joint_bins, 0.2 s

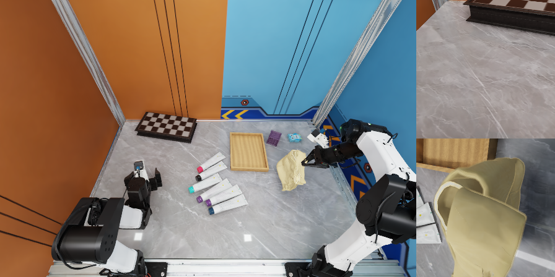R joints -19 103 93 -78 -34 -20, 348 -324 165, 19 53 -83, 8 -85 -53, 9. L joints -1 90 14 59 -14 -1, 361 345 72, 92 23 -32, 22 -97 -8, 96. Camera -54 57 797, 64 1 -77, 0 -100 -1

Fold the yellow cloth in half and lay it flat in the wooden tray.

134 148 154 126 127 129 0 128 128 128 128 128 128 255
